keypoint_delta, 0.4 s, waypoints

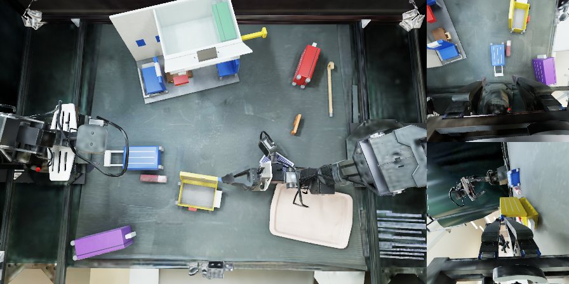R 21 773 33, -100 -4 2, -5 97 -22, 6. L -277 662 99, 30 95 0, 0 0 -100, 62. Camera 867, -1 99 17, 100 1 0

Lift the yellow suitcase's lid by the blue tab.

R504502500499508499500497502 L500500501501500498501501498
